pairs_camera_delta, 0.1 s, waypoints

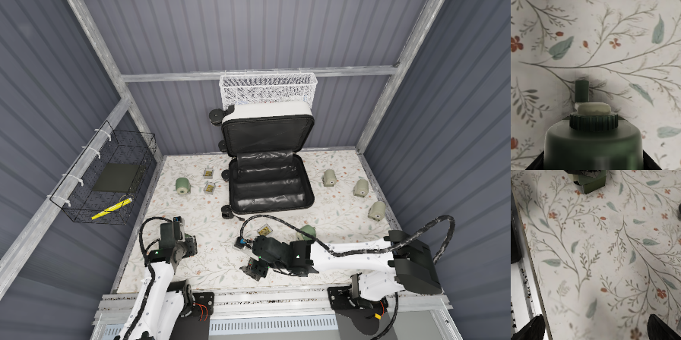R -29 309 736, -65 28 71, 34 -72 60, 79. L -278 299 834, -7 19 98, 98 -16 11, 63. Camera 873, -2 -65 -76

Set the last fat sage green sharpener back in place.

R: position x=+73 y=-13 z=+22 rotation rx=-2.3 ry=+12.4 rz=+4.1 grip=-1 | L: position x=+2 y=-4 z=-4 rotation rx=-0.6 ry=+0.5 rz=-0.2 grip=-10
